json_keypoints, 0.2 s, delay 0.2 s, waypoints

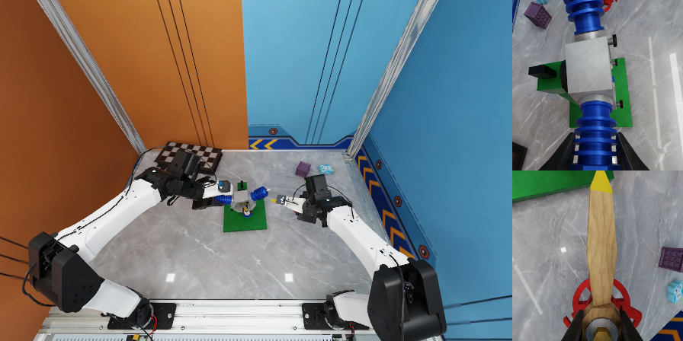R 336 -231 109, 51 13 -85, 84 -26 47, 33. L 322 69 193, 20 -60 -77, -97 0 -24, 39. Camera -54 -64 796, 64 1 -77, 0 -100 -1
{"right": {"points": [274.4, -246.1, 210.6, 313.6, -223.8, 96.3, 358.2, -237.3, 121.2]}, "left": {"points": [298.1, 140.8, 285.5, 292.9, 68.5, 185.3, 350.5, 68.8, 199.8]}}

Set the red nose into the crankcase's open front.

{"right": {"points": [242.0, -218.2, 210.1, 322.9, -202.5, 122.4, 336.4, -202.0, 137.2]}, "left": {"points": [296.8, 140.0, 285.7, 311.1, 66.9, 191.1, 330.4, 66.9, 196.1]}}
